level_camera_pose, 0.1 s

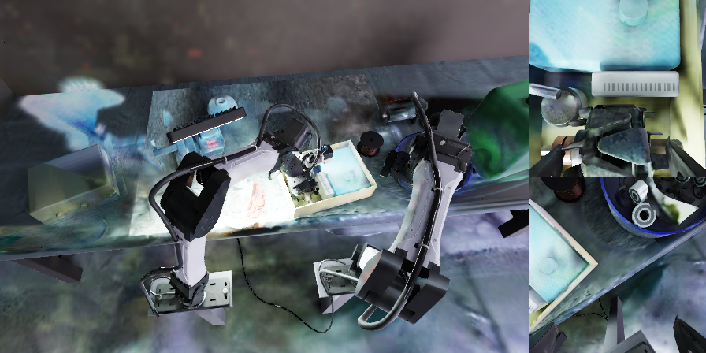R 347 639 397, 20 91 36, 88 -1 -47, 91. L 110 762 478, 48 86 16, 31 1 -95, 79. Camera 854, -2 84 54, 100 2 0
R587660349520591536588499453091 L528691370548586516531501405079

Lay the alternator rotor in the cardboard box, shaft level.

R587660349520591536588499453092 L530686370554583517528501404044
